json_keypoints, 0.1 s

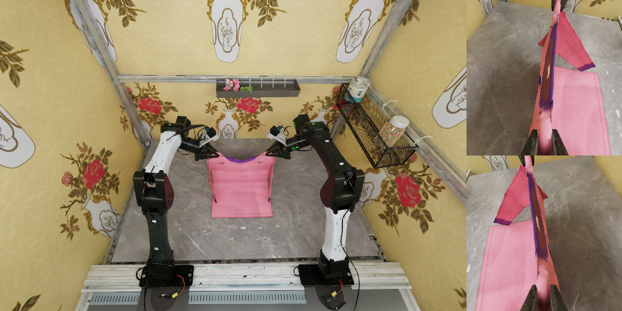R 437 -110 229, 4 84 -55, 99 -12 -10, 11. L 433 125 229, 5 -84 -54, -99 -13 11, 12. Camera -122 50 877, 64 0 -77, -1 -100 0
{"right": {"points": [432.1, -210.4, 294.3, 421.5, -108.2, 230.3, 452.6, -111.9, 227.0]}, "left": {"points": [427.0, 225.2, 294.0, 417.3, 122.7, 230.3, 448.5, 126.8, 226.9]}}

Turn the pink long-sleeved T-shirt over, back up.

{"right": {"points": [438.9, -210.5, 283.7, 430.3, -107.5, 222.0, 450.0, -109.5, 219.2]}, "left": {"points": [433.5, 225.3, 285.6, 426.1, 122.6, 223.2, 445.8, 124.8, 220.5]}}
